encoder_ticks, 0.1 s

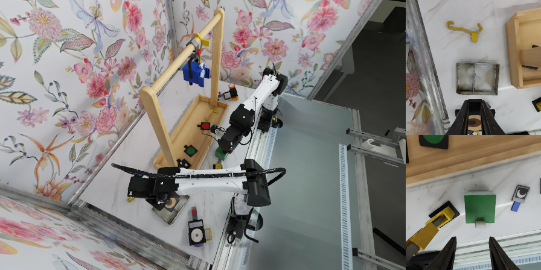R joints 71 115 99 -72 10 86, 153 59 119, 17 -2 -99, -25 -97 -2, 46. L joints 21 90 81 -65 10 30, 321 397 184, 31 -6 -95, -18 -98 1, 18. Camera 92 508 883, 22 -52 -83, -92 -38 -1
2859,3353,3169,1234,2160,3023,46,2288,3069,2967,1304,2162,2384,18

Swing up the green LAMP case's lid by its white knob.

2861,3364,3170,1215,2163,3025,45,2236,3147,2957,1311,2100,2361,11
